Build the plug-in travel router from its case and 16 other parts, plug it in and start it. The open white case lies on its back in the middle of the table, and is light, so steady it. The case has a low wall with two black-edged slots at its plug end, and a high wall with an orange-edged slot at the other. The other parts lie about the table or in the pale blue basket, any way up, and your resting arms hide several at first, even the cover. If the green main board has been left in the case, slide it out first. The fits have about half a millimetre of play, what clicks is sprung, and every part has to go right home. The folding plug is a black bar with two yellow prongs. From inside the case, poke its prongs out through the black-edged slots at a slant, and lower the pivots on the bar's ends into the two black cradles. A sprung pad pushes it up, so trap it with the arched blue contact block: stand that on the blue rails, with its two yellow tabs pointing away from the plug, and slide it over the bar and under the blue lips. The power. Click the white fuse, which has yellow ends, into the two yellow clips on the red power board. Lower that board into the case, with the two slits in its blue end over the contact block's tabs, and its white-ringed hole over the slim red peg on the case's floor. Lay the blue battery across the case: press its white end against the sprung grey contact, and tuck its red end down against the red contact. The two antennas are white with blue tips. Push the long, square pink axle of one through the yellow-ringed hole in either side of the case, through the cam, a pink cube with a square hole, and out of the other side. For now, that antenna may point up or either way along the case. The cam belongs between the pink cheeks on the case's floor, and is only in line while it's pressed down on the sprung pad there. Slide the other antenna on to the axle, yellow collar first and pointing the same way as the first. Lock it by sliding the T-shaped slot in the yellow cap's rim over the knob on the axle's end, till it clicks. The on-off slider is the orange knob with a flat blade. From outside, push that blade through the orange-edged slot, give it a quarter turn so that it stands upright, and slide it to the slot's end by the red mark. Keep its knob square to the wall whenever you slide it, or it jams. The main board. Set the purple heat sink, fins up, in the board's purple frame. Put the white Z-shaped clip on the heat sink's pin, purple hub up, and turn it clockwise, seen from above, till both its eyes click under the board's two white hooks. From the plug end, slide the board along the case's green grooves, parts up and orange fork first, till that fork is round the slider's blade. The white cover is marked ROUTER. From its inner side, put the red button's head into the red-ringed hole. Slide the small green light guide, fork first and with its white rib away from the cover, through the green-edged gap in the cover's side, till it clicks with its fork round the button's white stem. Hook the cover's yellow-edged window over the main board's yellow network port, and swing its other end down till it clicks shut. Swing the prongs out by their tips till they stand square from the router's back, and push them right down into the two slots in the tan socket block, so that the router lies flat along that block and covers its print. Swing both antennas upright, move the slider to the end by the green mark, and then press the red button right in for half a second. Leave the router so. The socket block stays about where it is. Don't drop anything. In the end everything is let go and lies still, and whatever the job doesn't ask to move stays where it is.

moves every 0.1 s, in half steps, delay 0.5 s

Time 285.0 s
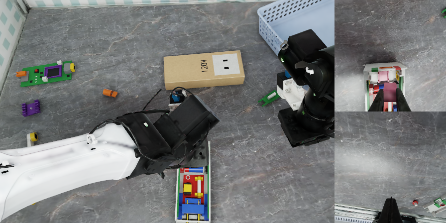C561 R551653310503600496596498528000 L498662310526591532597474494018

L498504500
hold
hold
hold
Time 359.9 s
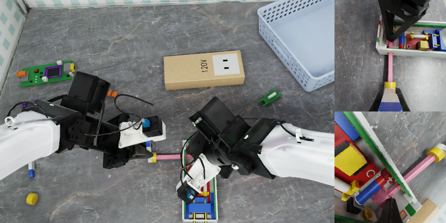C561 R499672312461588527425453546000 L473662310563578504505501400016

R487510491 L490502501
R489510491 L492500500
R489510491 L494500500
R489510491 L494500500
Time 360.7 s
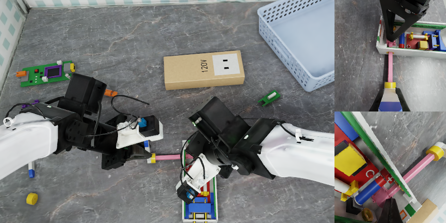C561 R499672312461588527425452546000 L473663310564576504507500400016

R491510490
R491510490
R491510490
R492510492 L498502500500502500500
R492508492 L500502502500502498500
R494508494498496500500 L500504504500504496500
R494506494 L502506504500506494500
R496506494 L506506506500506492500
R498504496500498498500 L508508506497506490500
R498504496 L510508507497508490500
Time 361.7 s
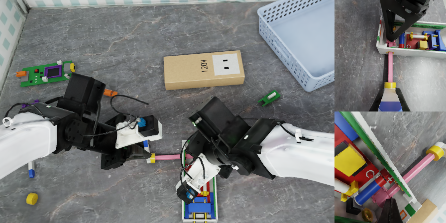C561 R499672312460588527425452546000 L472663310565576504506500400016

R498502498 L512508507499508488500
R500502498 L514508507499510488500
R500502498500500500500 L520508507501510490500
R498500498 L526508505501510490500
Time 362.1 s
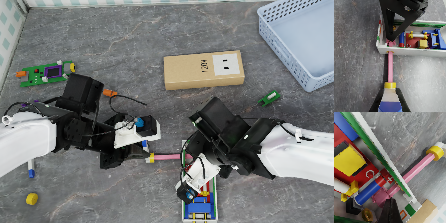C561 R499672312460588527426452546000 L472663311566575503505500400016

R498502496 L530506504502510492500
L534504506502508492500
L540504506502508492500
L544504506502508492500
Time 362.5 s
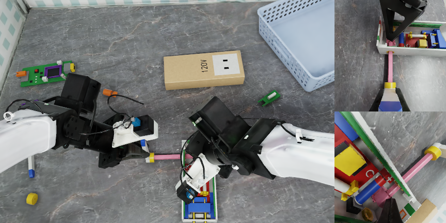C561 R499672312460588527426452546000 L471664311568573502503499400016

R498502498 L542504504502506492500
R496502498 L538504504500506492500
R494502496 L536504502500506492500
R492502496 L534504502500506492500
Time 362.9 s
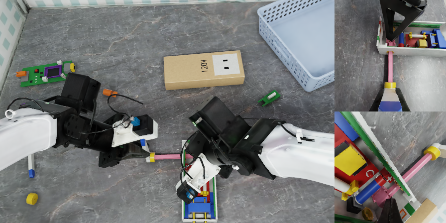C561 R499671312460588527426452546000 L472664311569573501502499400016

R492502498 L534504502500506492500
R492502496 L534504502500506492500
R492502496 L534504502500506492500
R492502496 L534504502500506492500
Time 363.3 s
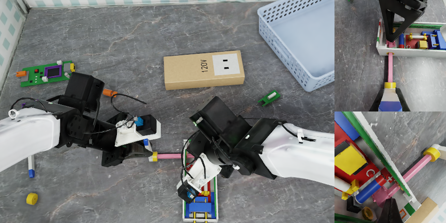C561 R500671313461588528426452547000 L473664312569573501502500400016

R490502497 L532504502500506492500
R490502497 L532504502500506492500
R490502497 L532504502500506492500
R490502497 L532504502500506492500
R490502497 L532504502500506492500
R490502497 L532504502500506492500
R490502497 L532504502500506492500
R492500496 L532506504500506492500
R490500497 L530506506499506490500
R490498497 L532506508499508488500
R490496497 L534506508499510484500
R490496497 L534506508499512484500
R488496497 L534506508501512484500
R486496497498496504500 L532504506501510486500
R484496497498496504500 L532504504501510488500
R484496497500494504500 L530502504501508488500
R484496497500494504500 L530502504501508488500
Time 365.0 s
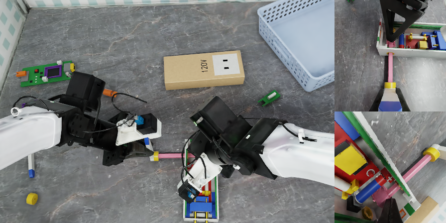C561 R501671313462588528425453547000 L474664312570571500501499400016

R482496497500494504500 L530502504501508488500
R482496497500494506500 L530502504501508488500
R484498497500494504500 L530502504501508488500
R482498497500494504500 L530502504501508488500
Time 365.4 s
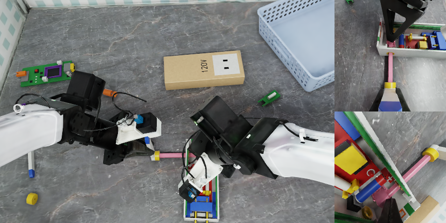C561 R501671313463588528425453548000 L474664312571570499500498400016

R482496497500494506500 L530502504501508488500
R482496497500494506500 L530502504501508488500
R482498497500494504500 L530502504501508488500
R484498497500494504500 L530502504501508488500
R482496497500494506500 L530502504501508490500
R482498497500494504500 L534502502501510490500
R482498497500494504500 L536502500501510490500
R482496497500494506500 L538502502503510490500
R482498497500494506500 L540502502503510488500
R482498497500494504500 L542502502503512488500
R482496497500494506500 L544502502503512490500
R482496497498494506500 L546502502503512490500
R480496495498494506500 L546502502503512490500
R478498495500494506500 L546502500501512488500
R476498495500494508500 L546502500501512488500
R476498495500494508500 L548502499501512488500
R474498495498492508500 L550502499499512488500
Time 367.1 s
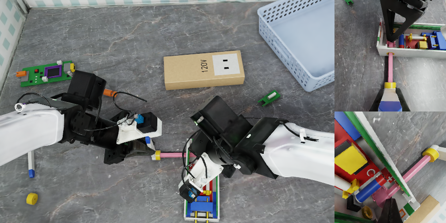C561 R501671313464589529425454548000 L475664313571570499499499400016

R474498493498492508500 L552502497499512488500
R474498493498492508500 L552502497499510488500
R472498494498492508500 L550502495499508488500
R472498494498492508500 L552500493497508490500
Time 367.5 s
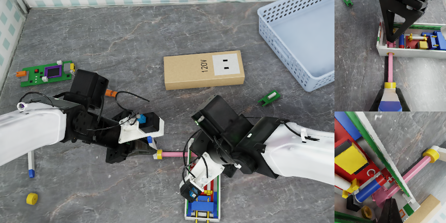C561 R502671313465589529425455548000 L476664313571570499498500400016

R472498494499492510500 L552500493499508490500
R472498494499492510500 L552500493499508490500
R472498492499492510500 L550502493499508488500
R470498492499492510500 L548502493499510488500
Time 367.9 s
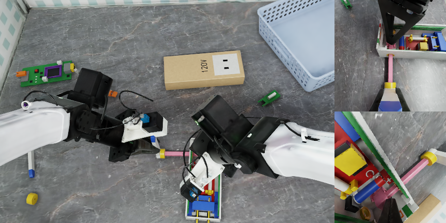C561 R502671313465589529425455548000 L477664314571570498497501400016

R470496492499492510500 L544502494499510488500
R470496492499492510500 L542502494497510488500
R470496492499492510500 L542502492497510488500
R470496492499492510500 L540500492497508488500
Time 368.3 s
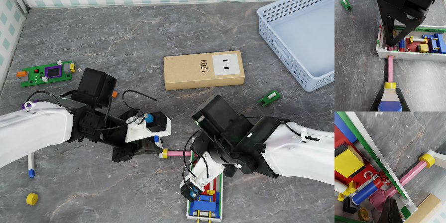C561 R503671313466589529425455549000 L479664314571570498497501400016

R470496492499492510500 L540502492497508488500
R470496492499492510500 L540502492497508488500
R470496492499492510500 L538502492497510488500
R470496492499492510500 L538502492497510488500
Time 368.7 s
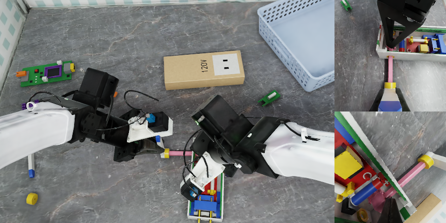C561 R503671313466589530425455549000 L480664314571570498497501400016

R470496492499492510500 L538502492497510488500
R470496492499492510500 L536502492497510490500
R470496492499492510500 L536502492497510490500
R470496492499490510500 L536500492497510490500
R470496492499490510500 L536502492497510490500
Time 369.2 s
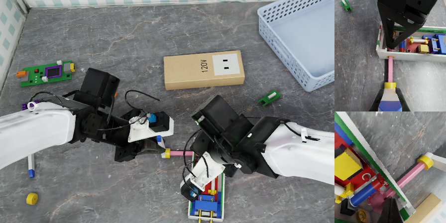C561 R503671313466589530425455549000 L480664314571570498497501400016

R470496492499490510500 L536502492497510490500
R470496492499492510500 L536502492497508490500
R470496492499492510500 L536500492497508490500
R470496492499492510500 L536502492497508490500
R470496492499492510500 L536502492497510490500
R470492496501492512500 L524502493496506492500
R468488498501492512500 L518500493496504492500
R468488498501492512500 L514500493498504494500
R468488498501492512500 L514500493498504494500
R468488498501492512500 L514500493498504494500
R468488498501492512500 L514500493498504494500
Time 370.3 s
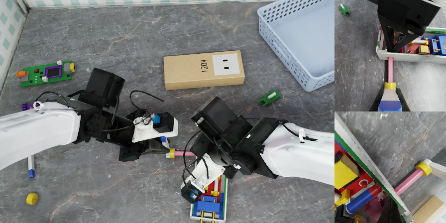C561 R503672313466590528424456549000 L483665314572569497495502400016

R468488498501492512500 L514500493498504494500
R468488498501492512500 L514500493498504494500
R468488500501492512500 L514500493498504494500
R468488498501492512500 L514500493498504494500
R468488498501492512500 L514500493498504494500
R468488498501492512500 L514500493498504494500
R468486500501492512500 L512500495498504494500
R468486498501492512500 L512500497498504494500
R468486498501492512500 L512500499496508494500
R468486500501492512500 L514500503496510494500
R468486498501492512500 L514500503498512492500
R468486498501492512500 L514500503500514492500
R468486500501492512500 L512500505500514494500
R468486500501492512500 L514498505500516494500
R468486500501492512500 L514498507502516494500
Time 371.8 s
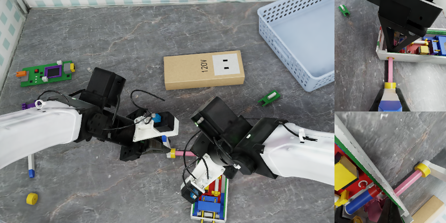C561 R503672312466590528424456549000 L483665314573568496494500400016

R468486500501492512500 L514500507504516492500
R468486500501492512500 L514500505504514492500
R468486500501492514500 L514500505502512492500
R468486500501492514500 L514498503502510492500
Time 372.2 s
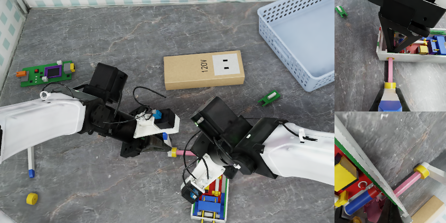C561 R503672312466590528424457549000 L484665315573568491490498401016

R468486500501492514500 L512498501502508492500
R468486500501492514500 L512498501504506492500
R468486500501492514500 L512498501504506492500
R466486500501492514500 L512498501502506492500
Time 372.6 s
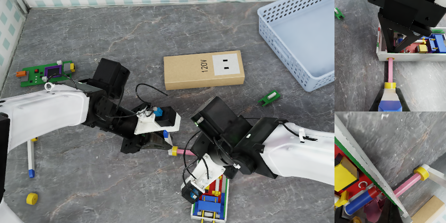C561 R503672312467590528424457549000 L484665316573567487485498401016

R468486500501492514500 L512500501502506494500
R468486500503492514500 L512498501502506494500
R468486500503492514500 L512498501502504494500
R466486500501492514500 L512498499502504492500
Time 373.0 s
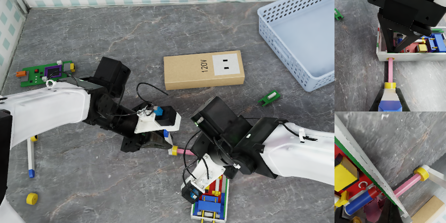C561 R503672312467590528424457549000 L484665316573567486483498401016

R468486500501492514500 L512500499502504492500
R468486500501492514500 L512500501502504494500
R468486500501492514500 L512498501502504494500
R466486500503492514500 L512498501502504492500
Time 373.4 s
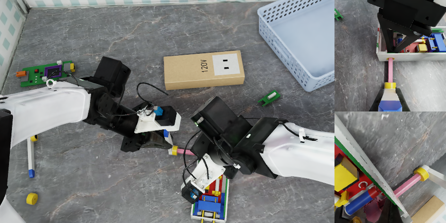C561 R503672312467590528424457549000 L484665316573567486483498402016

R466486500503492514500 L516498499502506492500
R468486500501492514500 L518500497502506492500
R468486500501492514500 L520500497502506492500
R466486500503492514500 L522500497502508492500
R468486500501492514500 L524500497502508492500
R468486500501492514500 L526498497502508492500
R468486500503492514500 L528498495504508492500
R466486500503492514500 L530498494504510492500
R466486500503492514500 L534498494504510492500
R466486500503492514500 L536498494504510492500
R466486500503492514500 L538498494504510492500
R464486500503492514500 L538500492502508492500
R464486500503492514500 L538498492502508492500
R464486500503492514500 L540498492500508492500
R464486502503492514500 L540498490500508492500
R462486502503492516500 L542498490500506492500
R462486502503492516500 L540498490500506492500
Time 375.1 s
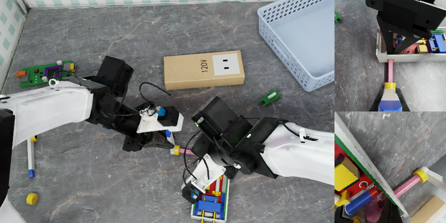C561 R503672312467590528424457549000 L485665316572568486481499402016

R462486502503492516500 L538500490500506492500
R462486500503492516500 L536498490501508490500
R462486502503492516500 L534500492501508490500
R462486502503492516500 L530500492501508490500
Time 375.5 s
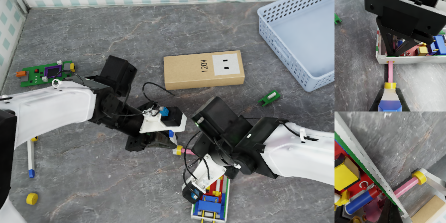C561 R504672312468590528424458549000 L487665316572568485481499402016

R462486502503492516500 L530500492500506492500
R462486502503492516500 L528500493500506492500
R462486502503492516500 L528500493500506492500
R462486502503492516500 L526500493500506492500
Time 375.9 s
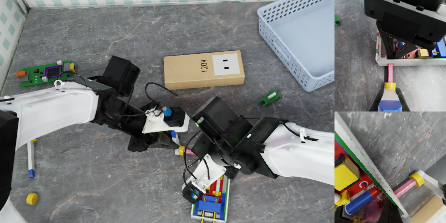C561 R504672312468591528424458549000 L488665316572568485481499402016

R460486502503492516500 L526500493500506492500
R462486502503492516500 L526500493500506492500
R462486502503492516500 L524500493500506492500
R460486502503492516500 L524500493500506492500
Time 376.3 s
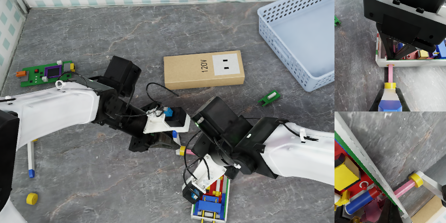C561 R504672312468591528424458549000 L489665316572568485481499402016

R460486502503492516500 L524500493500506492500
R460486502503492516500 L524500493500506492500
R460486502503492516500 L524500493500506492500
R462486502503492516500 L524500493500506492500
R462486502503492516500 L524500493500506492500
R460486502503492516500 L522500493500506492500
R460486502503492516500 L522500493500506492500
R460486502503492516500 L522500493500506492500
R460486502503492516500 L522500493500506492500
R460486502503492516500 L520500495500506492500
R460484502503492516500 L516500497500504492500
R460484502503492516500 L514500499500504492500
R460484502503492516500 L512500499500504492500
R460484502503492516500 L508500500500504492500
R460484502503492516500 L506500500499502490500
R460484502503492516500 L504502502499502490500
R460484502503492516500 L502502502499502490500
R460484502503492516500 L498502502500502492500
R460484502503492516500 L496502504500500492500
R460484502503492516500 L494502504500500492500
R462486502503492516500 L492502504500500492500
R460484502503492516500 L492502502500500492500
